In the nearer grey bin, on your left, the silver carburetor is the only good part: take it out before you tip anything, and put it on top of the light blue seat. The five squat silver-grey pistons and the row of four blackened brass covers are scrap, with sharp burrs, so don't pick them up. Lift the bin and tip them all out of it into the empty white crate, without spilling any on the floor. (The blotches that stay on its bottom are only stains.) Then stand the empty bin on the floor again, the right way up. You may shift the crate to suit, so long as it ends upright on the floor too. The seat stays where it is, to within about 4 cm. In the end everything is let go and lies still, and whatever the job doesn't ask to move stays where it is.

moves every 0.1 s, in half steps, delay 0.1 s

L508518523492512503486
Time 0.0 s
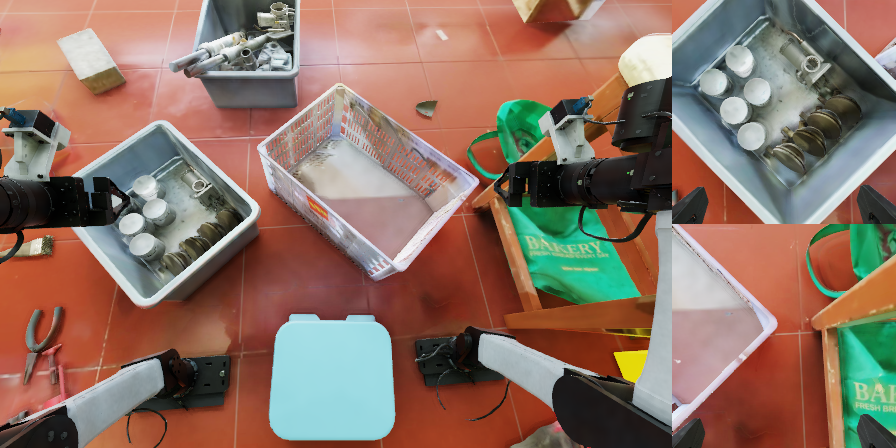C568 R582610310498589546600499506095 L403611297497589546600500506095

L516536544487524504486
L516538546487524504492
L515538552485528507500
L516532556487530508500
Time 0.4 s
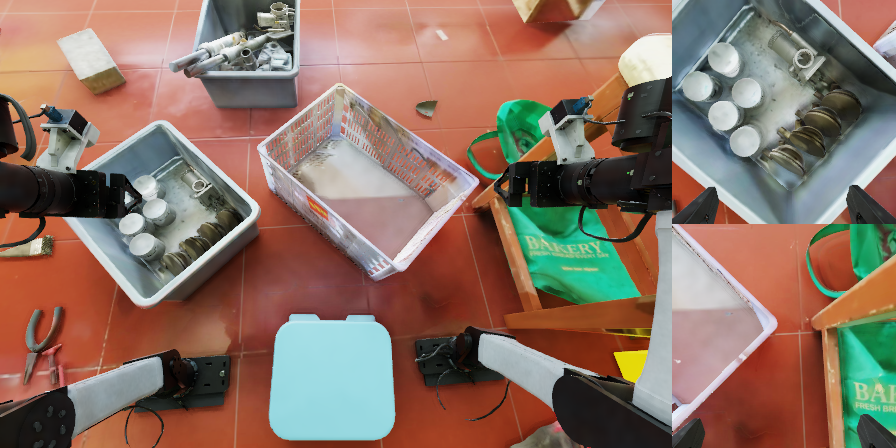C568 R582610310498589546600499506095 L406617302501592538600500497081

L514522546491528508500
L517532550487530508500
L517534552485532509500
L516524544489528508500
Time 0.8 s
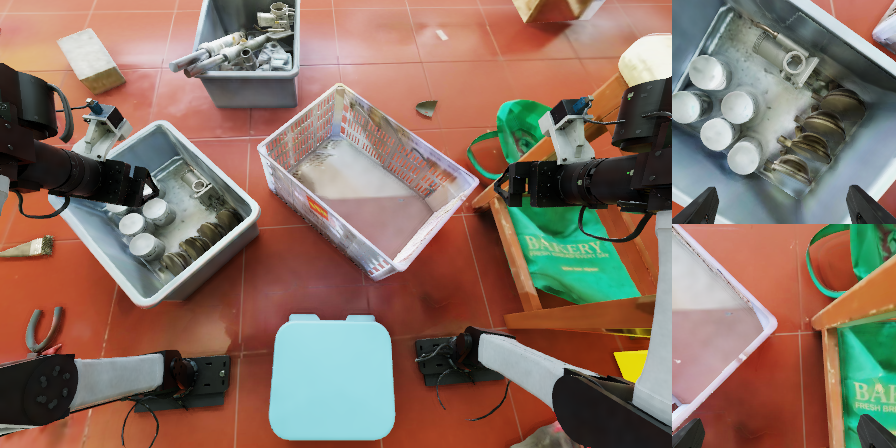C568 R582610310498589546600499506095 L408623310503595531599502483081

L518534546485532509500
L518538544481534509500
L517528540485530507500
L519540539481532507500
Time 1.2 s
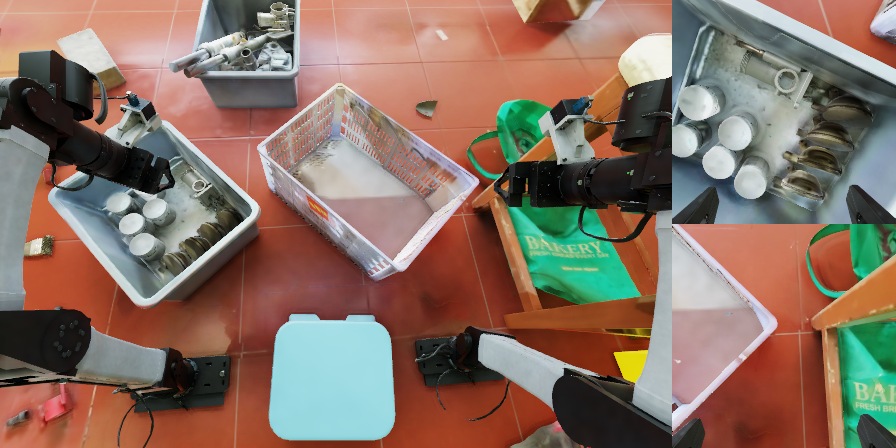C568 R582610310498589546600499506095 L411629320504597525595504468081

L519544537477534508500
L517532530481528507500
L517546530481530507500
L516554522481534507500
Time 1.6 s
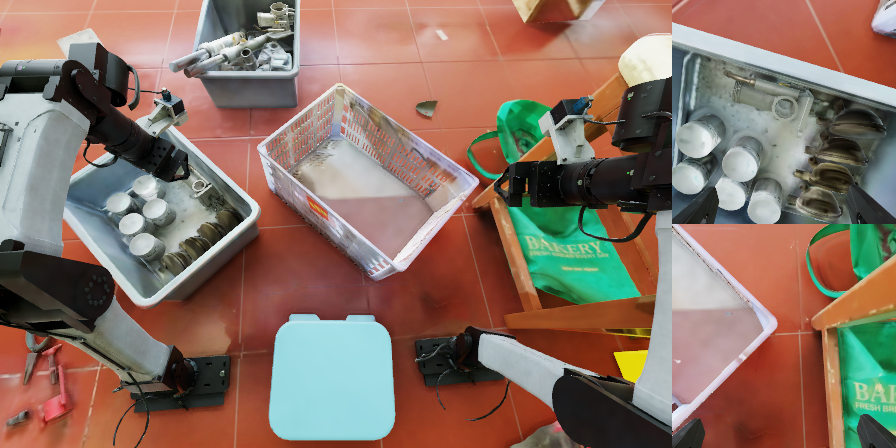C568 R582610310498589546600499506095 L413636329504598517589505455081

L514548522485532509500
L513554516485532507500
L510550510485528507500
L506542509487524506500
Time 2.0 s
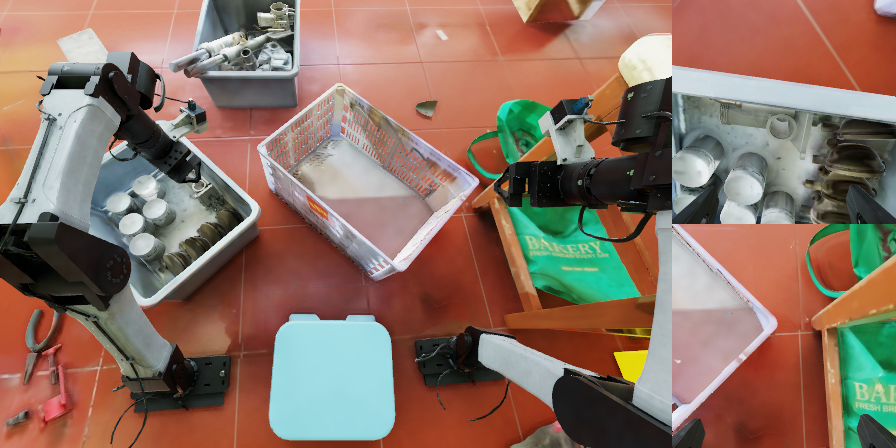C568 R582610310498589546600499506095 L415645333502599510581504442081

L506538509489522506500
L505526503490516504500
L504520501492512501500
L504518499492506501500
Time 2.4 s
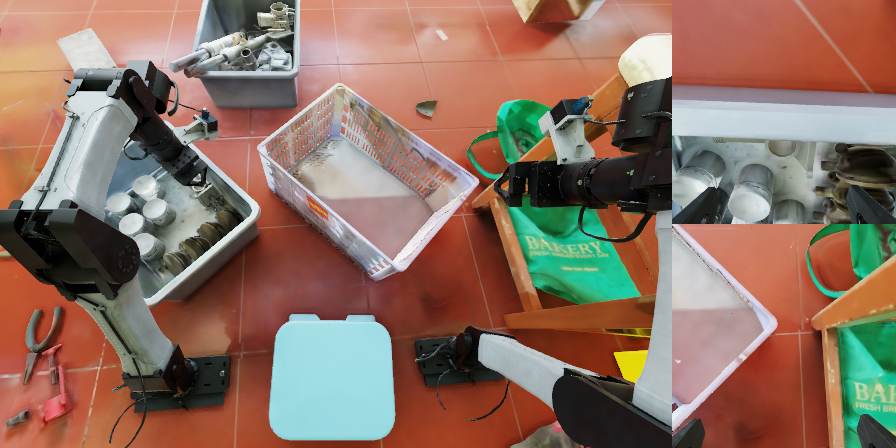C568 R582610310498589546600499506095 L416650335501600505576503435081

L504520497490504500500
L503522495488504500500
L505522495488504500500
L505522491488504500500
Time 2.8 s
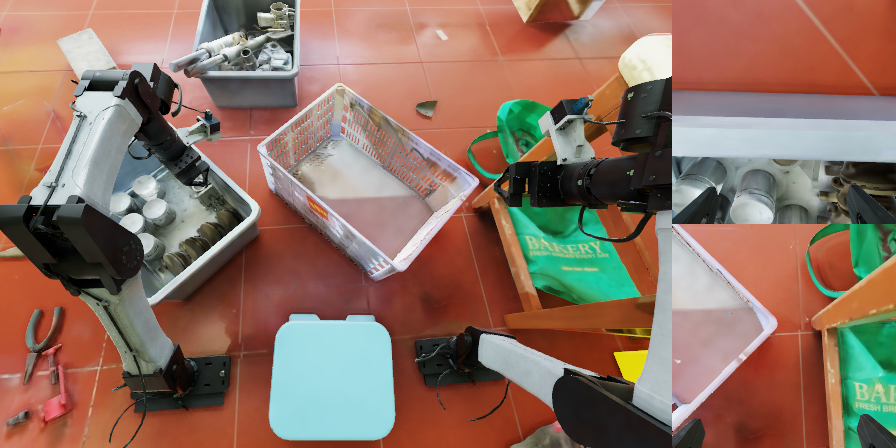C568 R582610310498589546600499506095 L416653336500600504575502434081

L506518487488504500500
L506512487490504500500
L506508487490502500500
L506508487490502500500
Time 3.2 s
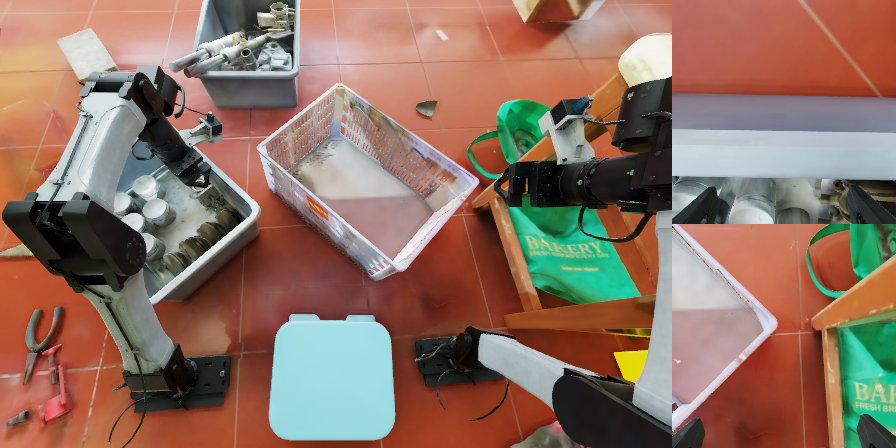C568 R582610310498589546600499506095 L416655337500600503575501434081

L504508487490502500500
L504506485490502500500
L504504485492502499500
L506504485492502499500
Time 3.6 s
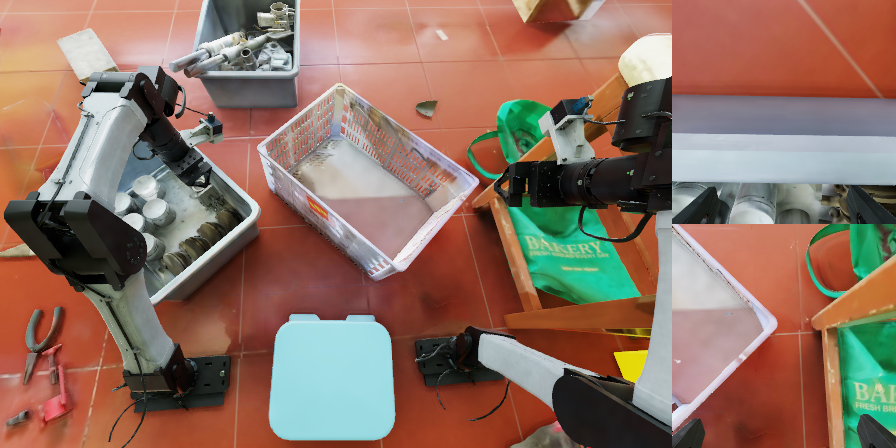C568 R582610310498589546600499506095 L416655337500600502575501434081

L506504485492502499500
L506504485492502499500
L504504485492502499500
L506504485492502499500
L504504485492502499500
L504504485492502499500
L505518483501502492500
L505532481511502482500
L505526483513502482500
L505500505523502482500
L504482526528502487500
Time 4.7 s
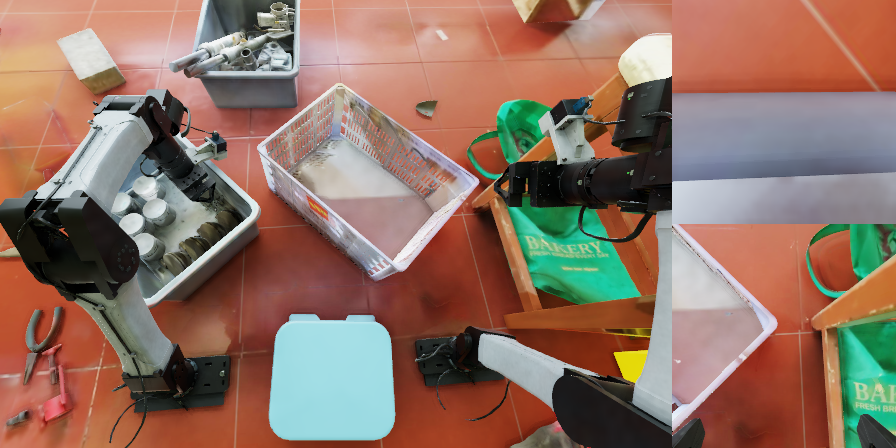C568 R582610310498589546600499506095 L416664331505600499575495433081

L507488517524502488500
L508492511518502489500
L505494507512500490500
L501492508511500492500
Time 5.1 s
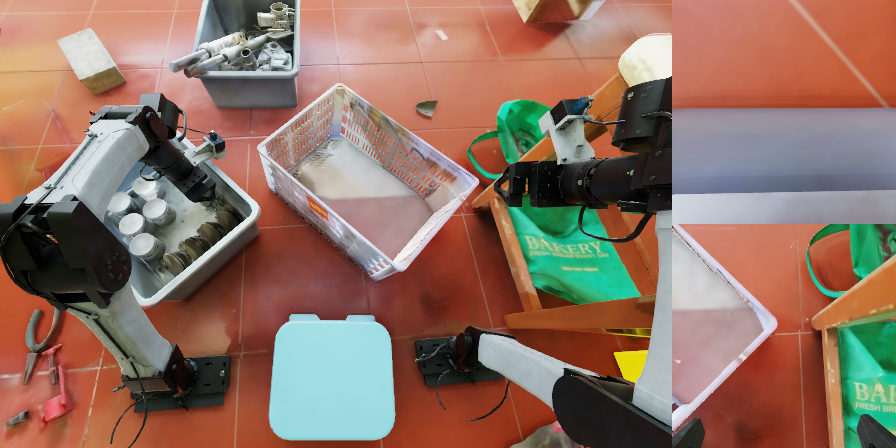C568 R582610310498589546600499506095 L417666333509599507574498433081

L503492506509500492500
L502492500507500495500
L504490497505502495500
L504490497503502493500
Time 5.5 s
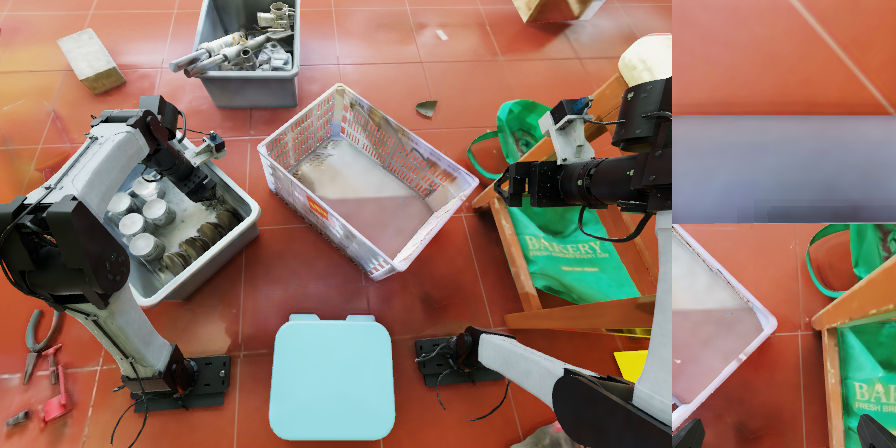C568 R582610310498589546600499506095 L417667334509599510574500433081

L504490497503502493500
L503490495503500493500
L503490495503500493500
L503490493501500494500
L505490493501500494500
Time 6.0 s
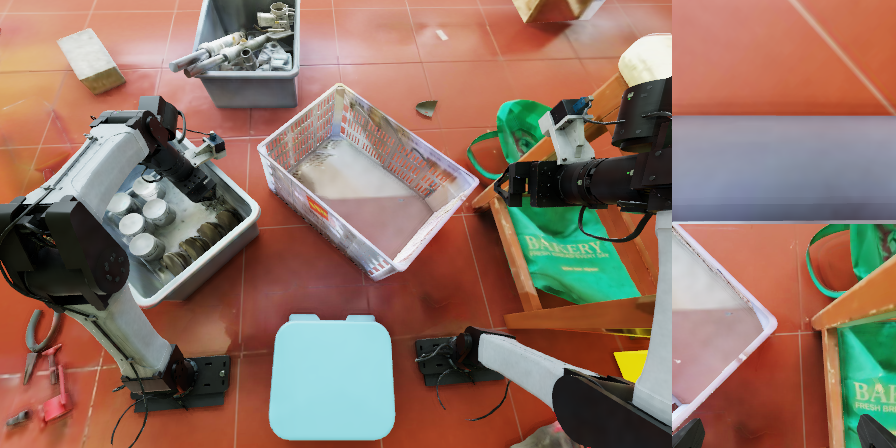C568 R582610310498589546600499506095 L417667334509599510574500433081

L505490493501500494500
L503488495501500494500
L503490495
L505488495501500494500
L503488495503500493500
L504488497503500493500
L504488497503500493460
L503488495501500494460
L505490493501500494460
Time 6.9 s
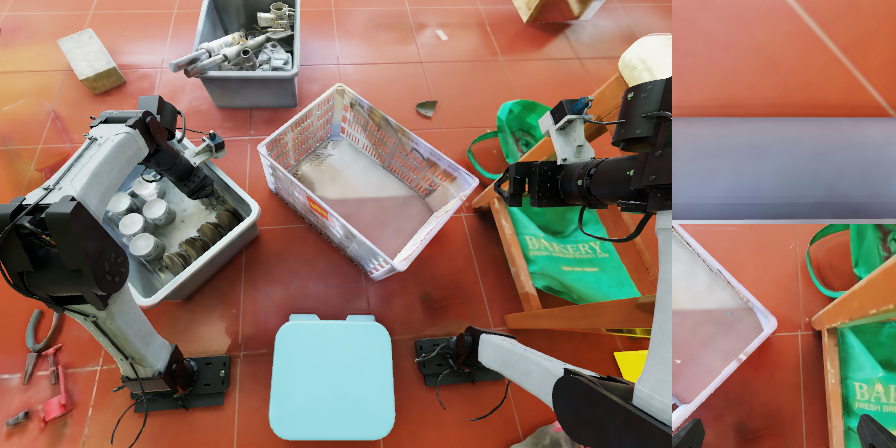C568 R582610310498589546600499506095 L417667335510599511574500433060

L503490493501500496460
L503490493501500496460
L503490493501500496460
L503490493
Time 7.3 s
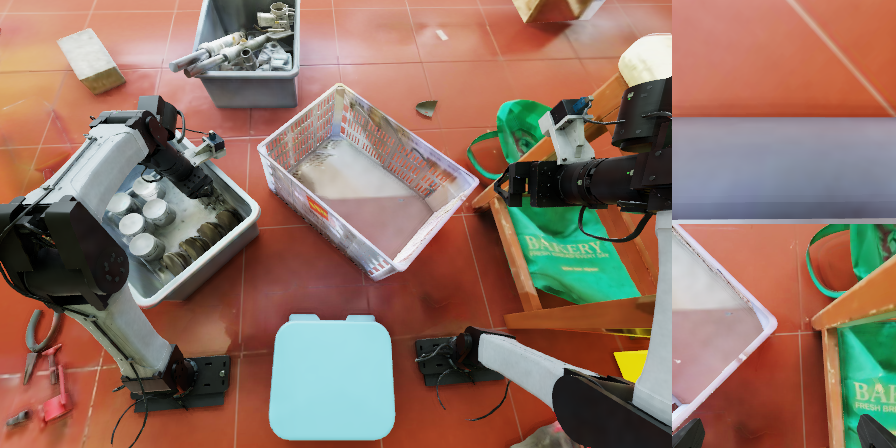C568 R582610310498589546600499506095 L417667335510599511574500433057

L503490493
L503490493
L503490493
L503490493
L503490493
L503490493
L503490495
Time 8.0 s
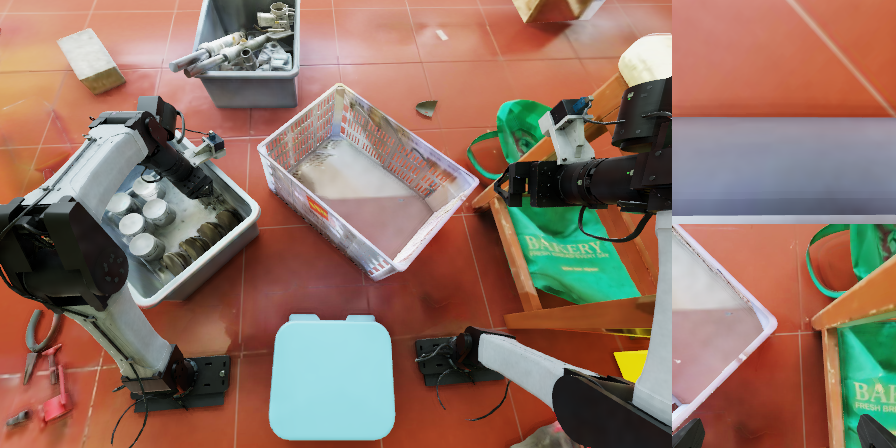C568 R582610310498589546600499506095 L417667335510599511574500433057

L503490495
L503490495
L503490495
L503490495
L503490495
L498450490
L495408485
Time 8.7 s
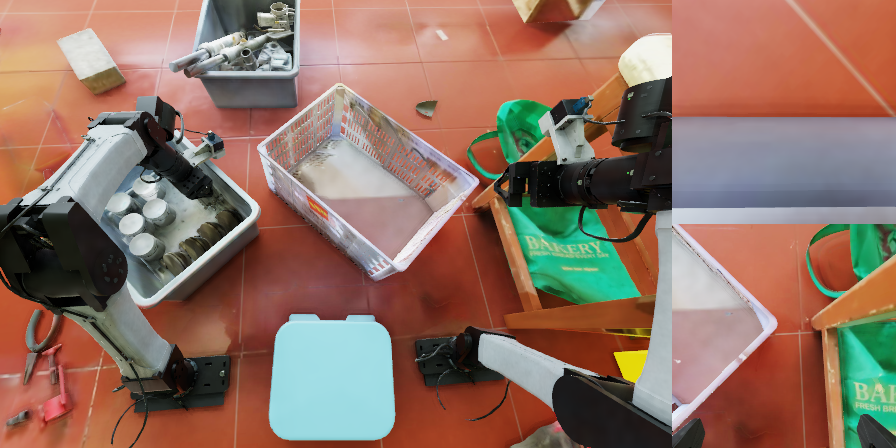C568 R582610310498589546600499506095 L417667334511599511574499433057

L489368484
L484342491506502501490
L488338480514502502490
L496350462517502503490
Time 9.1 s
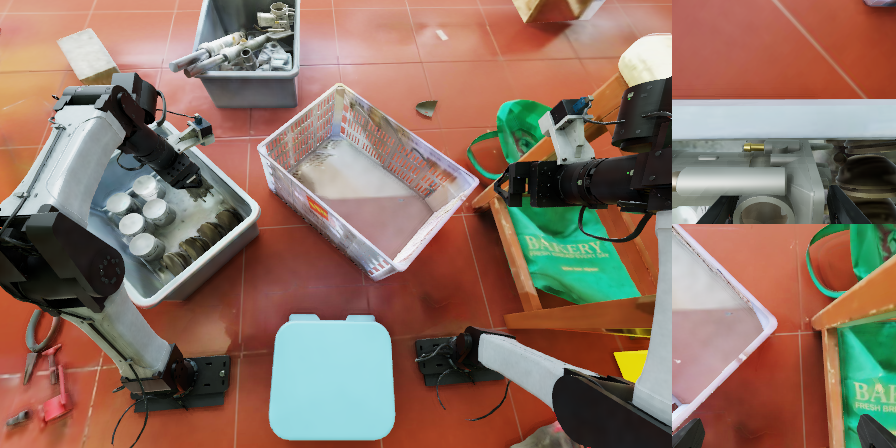C568 R582610310498589546600499506095 L415650334512598512574499433057

L518372438514502502490
L535382431514500502490
L550410435513500502490
L562440437508500501490
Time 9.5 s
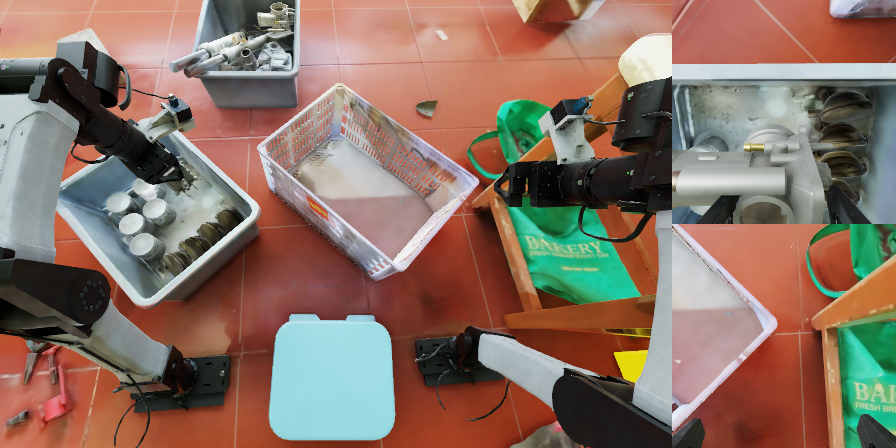C568 R582610310498589546600499506095 L417630325512597520574505433057

L561468443
L558488448498496500490
L557492454498492500490
L555494456500492500490
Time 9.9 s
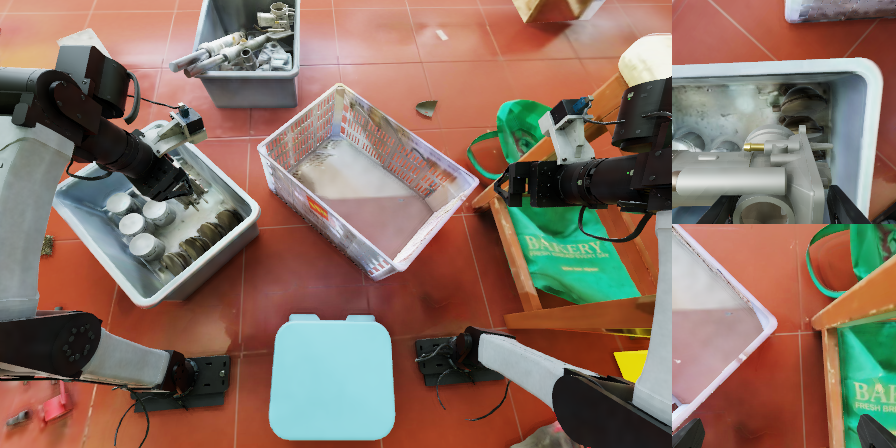C568 R582610310498589546600499506095 L428625313514597518572503430057

L557490454502492502490
L555490454502492502490
L553492456503490504490
L554492458505490503490
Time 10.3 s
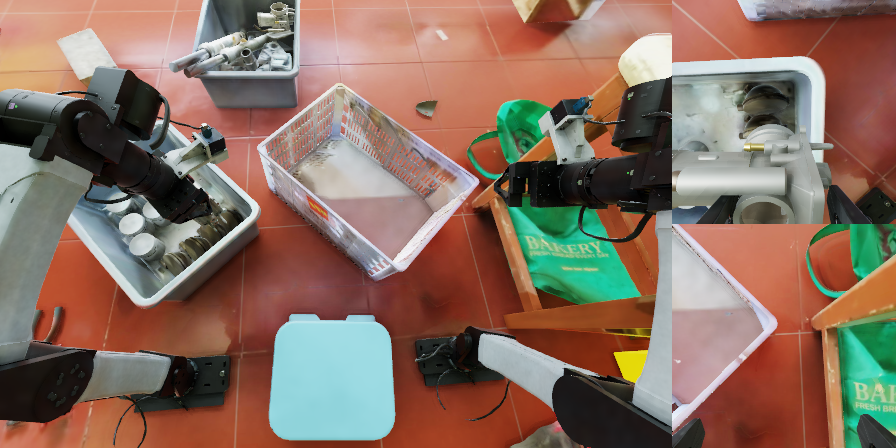C568 R582610310498589546600499506095 L438625303516598515571500430057

L553496456503490504490
L550496459505490503490
L552494459505488503490
L551496457505488503490
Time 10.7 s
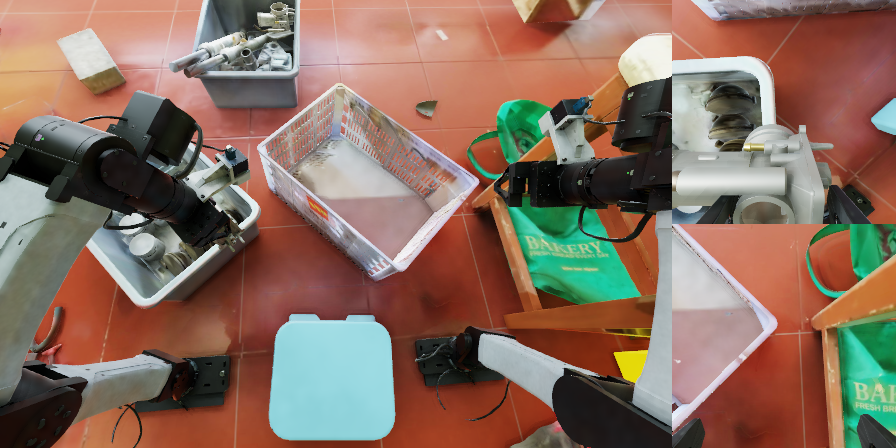C568 R582610310498589546600499506095 L448624293516598513570498429057

L552496459504488501490
L551498457504488501490
L551498457504486501490
L552498459507486503490
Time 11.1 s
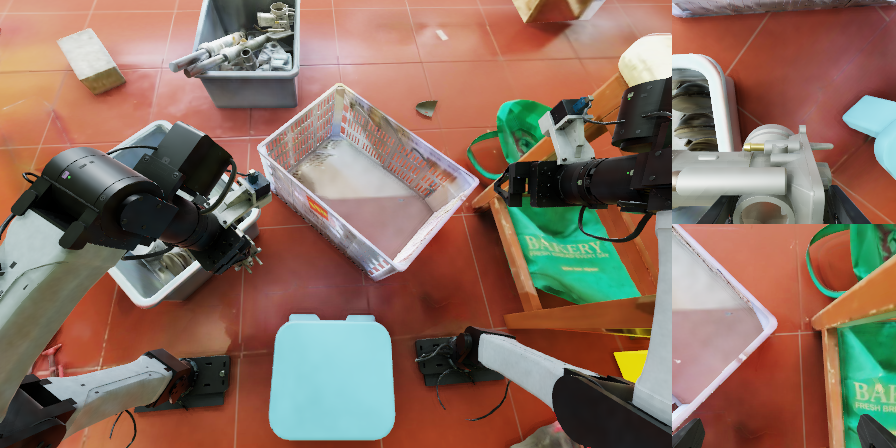C568 R582610310498589546600499506095 L458624283517598512570497429057

L552498459507486503490
L552498459507486503490
L550498461506484501490
L552500459506484501490
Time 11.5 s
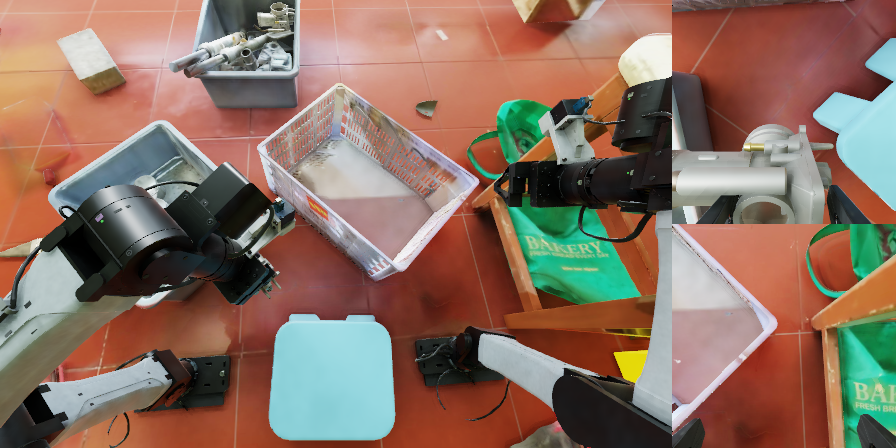C568 R582610310498589546600499506095 L468625272517598510569496428057

L551500457506484501490
L552500459508486501490
L552500459508486501490
L554502458508484501490
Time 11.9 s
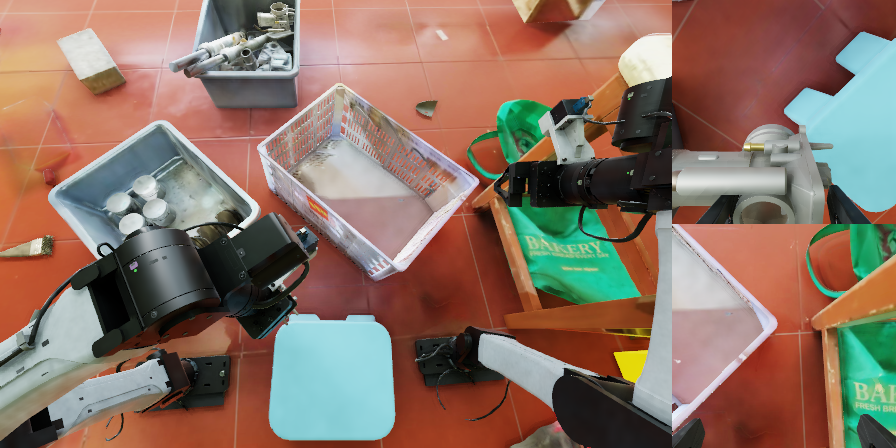C568 R582610310498589546600499506095 L476625261516598509569495428057

L556504460508484501490
L560506459508484501490
L564508461508484501490
L567504462510486500490
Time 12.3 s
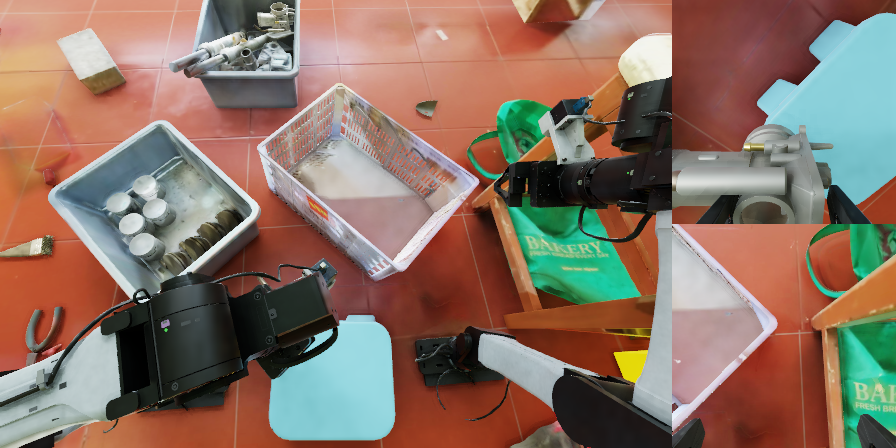C568 R582610310498589546600499506095 L482627249515599507570495428057

L571500462510486496490
L572498459511486496490
L570500460511486494490
L570506458511486496490
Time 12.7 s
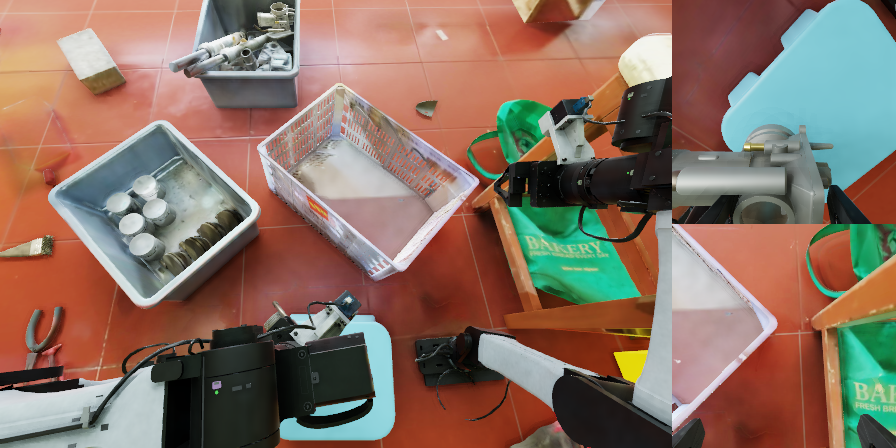C568 R582610310498589546600499506095 L490628239513599507570495429057

L567510464512486498490
L561510475512488498490
L551518487512488500490
L540522497512490500490
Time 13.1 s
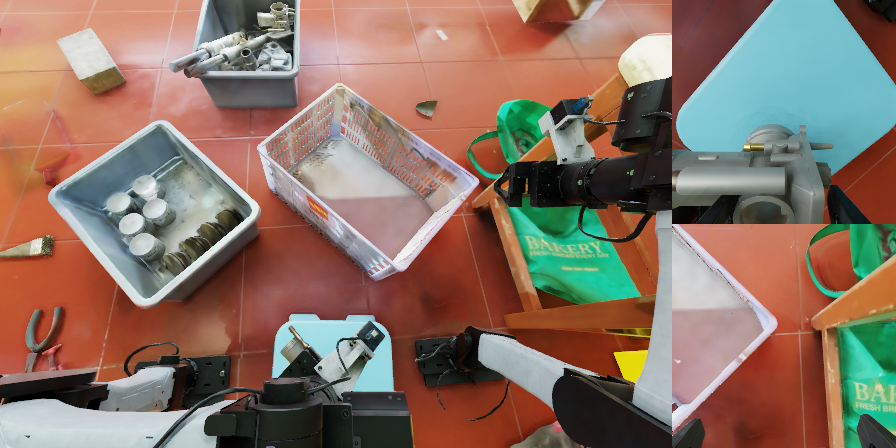C568 R582610310498589546600499506095 L497630230512599506571496430057

L535524500513492502490
L531518505512494500490
L528522509512494498490
L524522512512494498490
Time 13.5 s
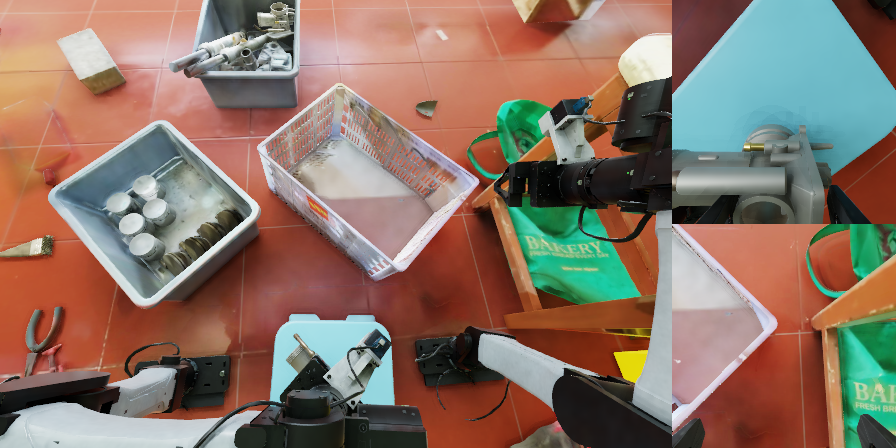C568 R582610310498589546600499506095 L500633228510599507572497431057

L522526512512494498490
L520522513514496498490
L520522513514496498490
L520522513513498496490
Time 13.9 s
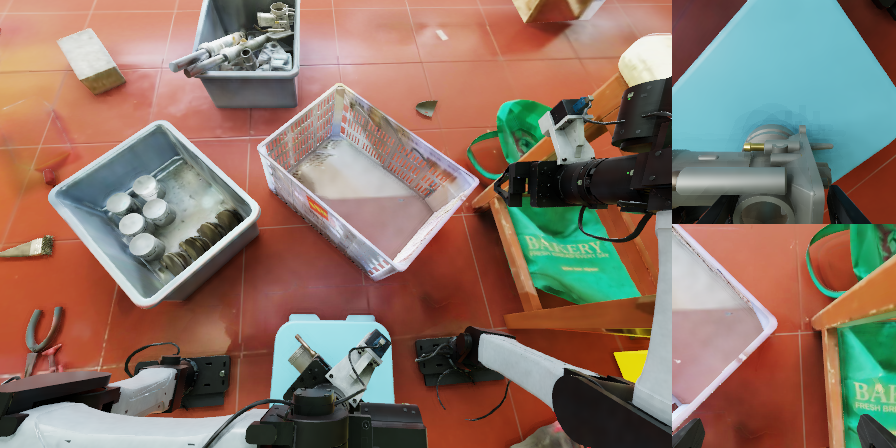C568 R582610310498589546600499506095 L500636228510599507573498432057

L520520513511496496490
L518512513511496496490
L518502513511496494490
L518500513511498496490
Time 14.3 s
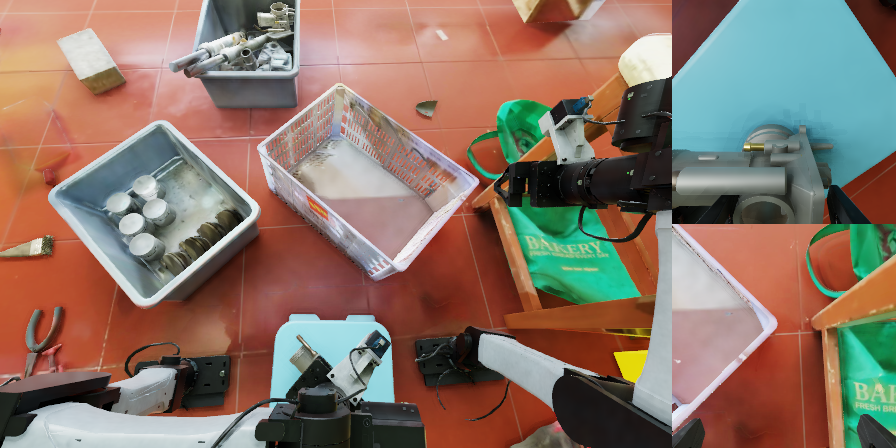C568 R582610310498589546600499506095 L501638228509599507573498432057

L516502513511498496490
L515502514511498496490
L514502512511498496490
L515502514512498498490
L513500514512498498490
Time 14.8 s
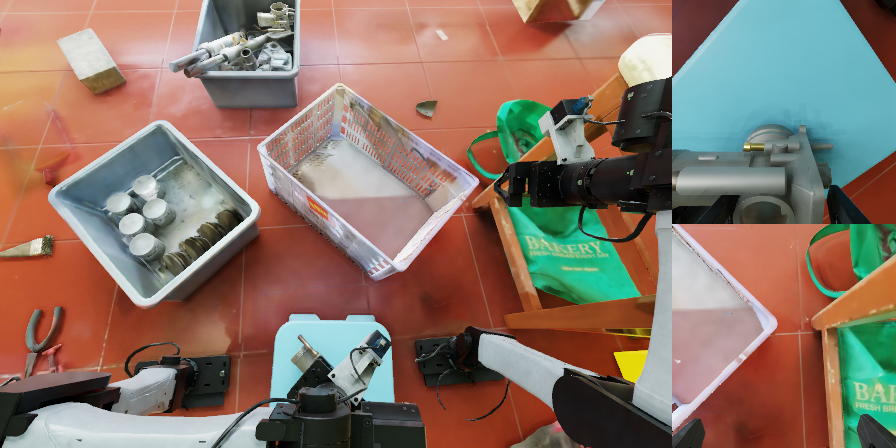C568 R582610310498589546600499506095 L501638228510599507573498432057

L512500512512498498490
L514500512512498498490
L515500514512498498490
L515500514512498498490
L514500512512498498490
R500500500500500500474 L514500512512498498524
R500500500500500500474 L515500514512498498524
R500500500500500500486 L515500514512498498522
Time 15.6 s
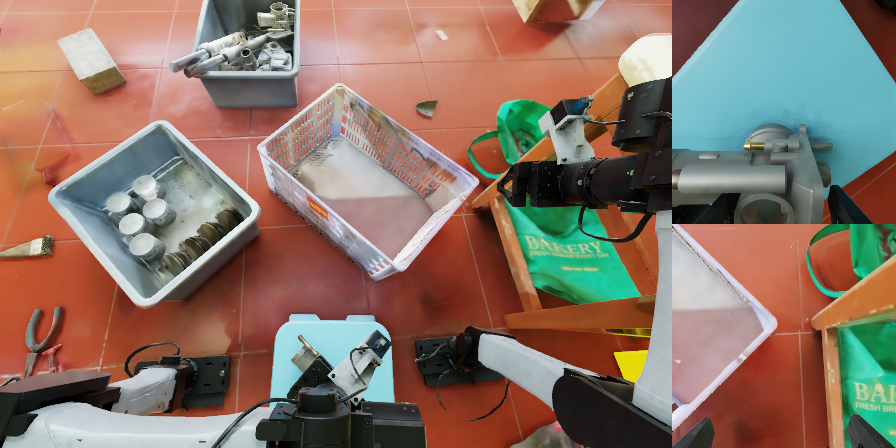C568 R582610310498589546600499506077 L501639228510599507573498432069

L514500512512498498500
L514500512512498498500
L514500512512498498500
L515500514512498498500
L515500514512498498500
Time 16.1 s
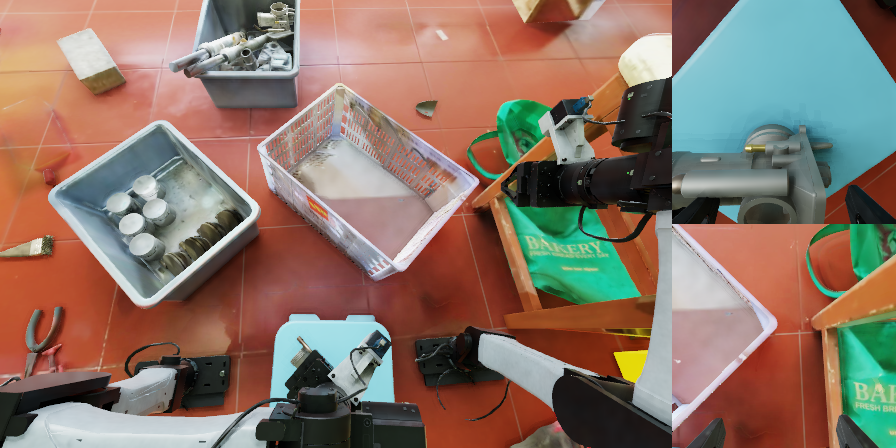C568 R582610310498589546600499506070 L501639228510599507573498432080

L514500512510496496500
L514472510510498496500
L514446508509498494500
L501424520508498488500
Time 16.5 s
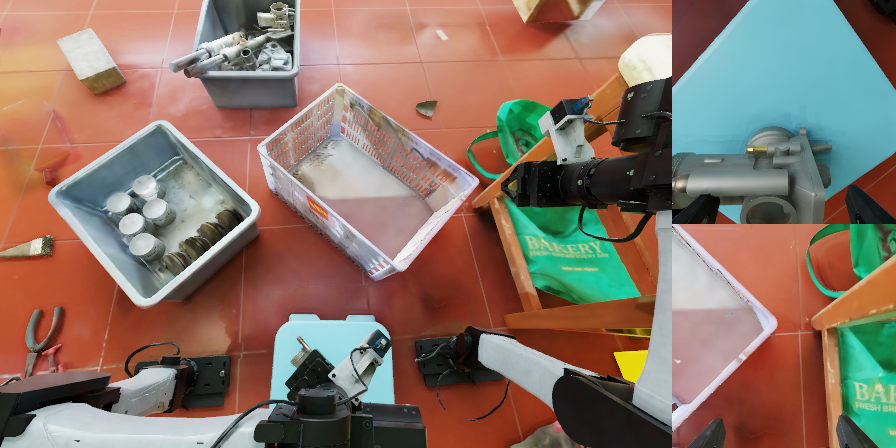C568 R582610310498589546600499506070 L502636228512599509573497432080

L483428533508496486500
L472450537509496490500
L456462554509494492500
L450476565510494496500
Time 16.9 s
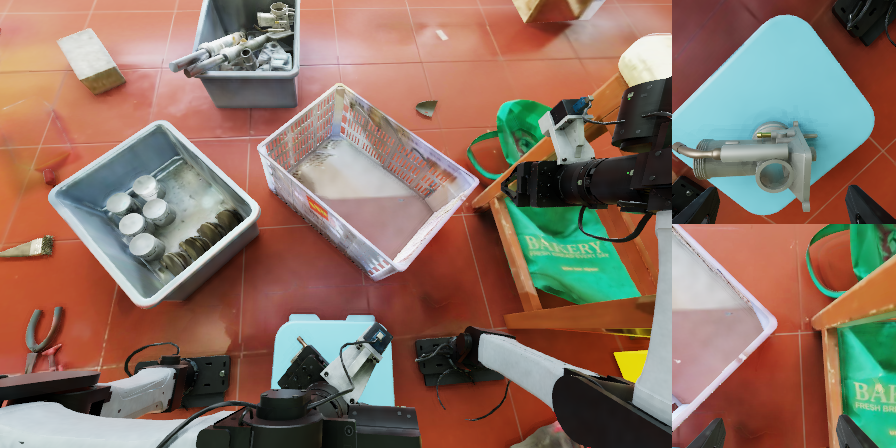C568 R582610310498589546600499506070 L501625231521597509574491433080

L447494572511494502500
L444506575509488507500
L446508574509484507500
L447508572509482507500
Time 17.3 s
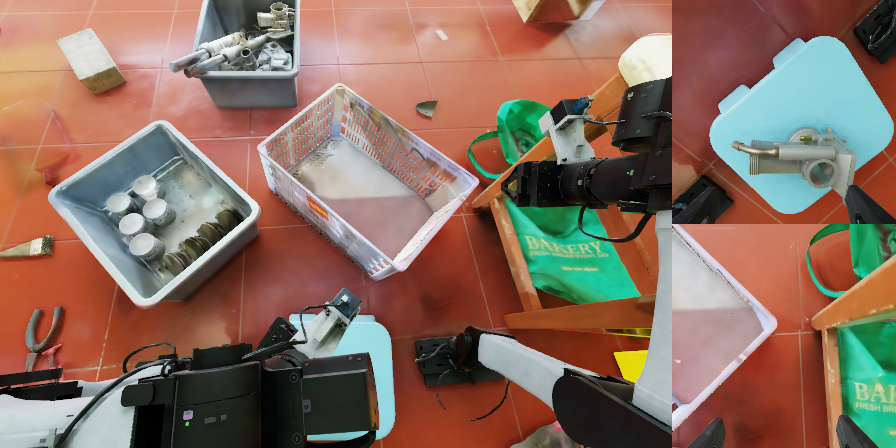C568 R582610310498589546600499506070 L492623241522597513578490439080

L445504572509480505500
L444504575509478505500
L443504573509478507500
R471504497495504505500 L443504573507478507500
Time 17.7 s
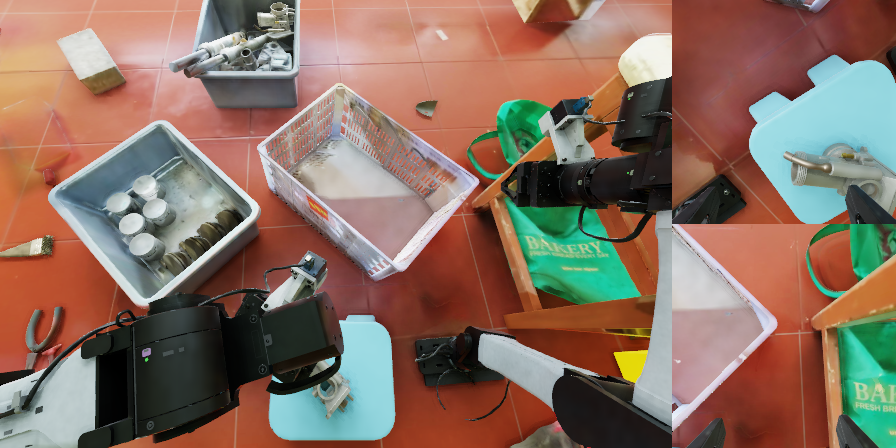C568 R582610310498589546600499506070 L484622252520597517586491449080

R442506494491508508500 L441506573507480507500
R423508491488510510500 L443508571505480507500
R423508487484516513500 L441508569505480505500
R426506484484522513500 L440506567506480501500
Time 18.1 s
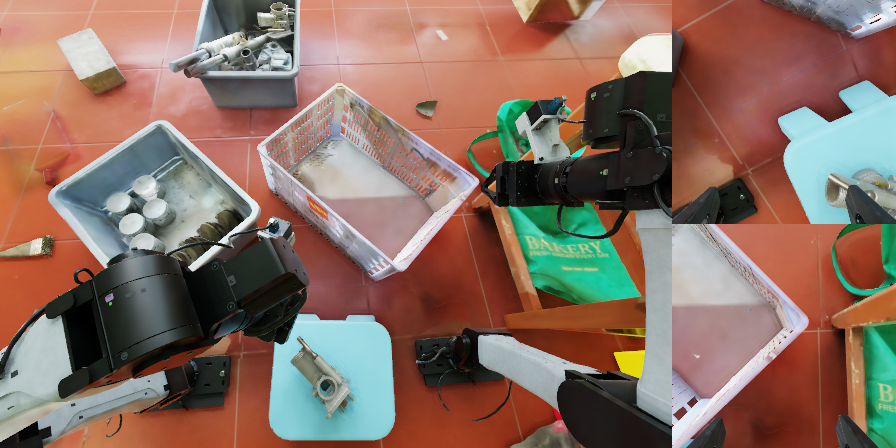C568 R572611310494590542600503508070 L474622263516596521592492463080

R431502485486522513500 L442506563506482501500
R428502484488524514500 L441506559506482497500
R427502486488524514500 L443504560507484495500
R429500486490524514500 L445508560507484495500
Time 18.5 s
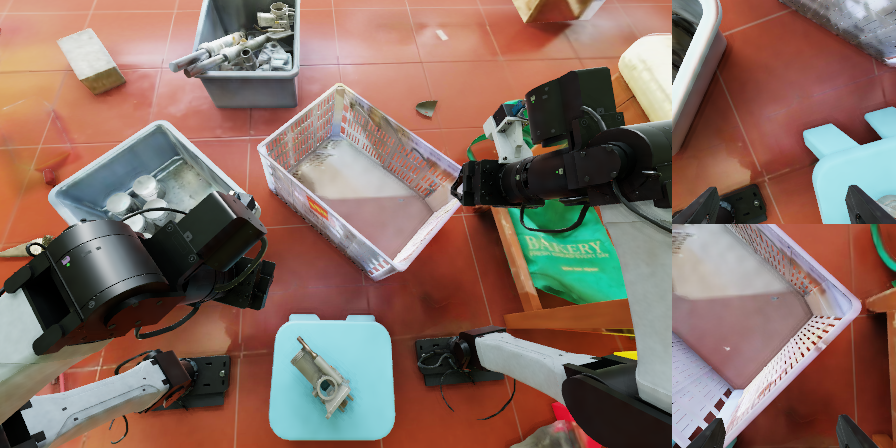C568 R558613308489593536599510503070 L462623272513596524597492476080

R427500488490524514500 L445506558507484495500
R427500488490524514500 L443506558507484495500
R427500490490522514500 L443506556507484495500
R425500490488522514500 L440508553509482494500
